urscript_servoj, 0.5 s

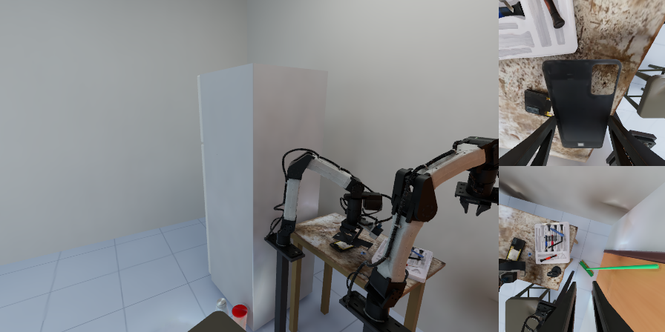R joints -19 100 125 -93 -15 -33, 347 -302 314, 42 13 -90, 29 -96 0, 22. L joints -45 94 68 -61 0 32, 213 22 86, 4 -3 -100, -97 -23 -3, 70. Camera -649 -558 648, 49 84 -24, 86 -51 0
servoj([-0.3249, 1.7495, 2.1748, -1.6212, -0.2640, -0.5774]) # right
rq_move(194) # right
servoj([-0.7768, 1.6413, 1.1833, -1.0625, -0.0069, 0.5652]) # left
rq_move(64) # left

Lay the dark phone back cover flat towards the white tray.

servoj([-1.0088, 1.8410, 1.2856, -1.0018, 0.0147, 0.5678]) # left
rq_move(76) # left
